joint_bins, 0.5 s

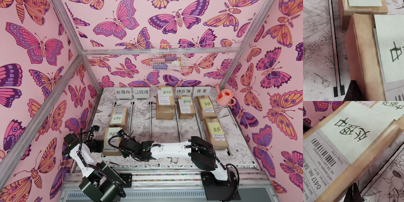R joints 78 126 96 -12 18 28, 176 262 115, 44 63 -64, 71 -68 -18, 0. L joints 50 62 40 -58 35 53, 192 384 113, 53 -26 -81, -15 -97 21, 0. Camera -98 80 887, 62 0 -78, -1 -100 -1

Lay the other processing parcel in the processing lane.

127 131 128 125 128 128 0 130 130 123 134 128 129 0
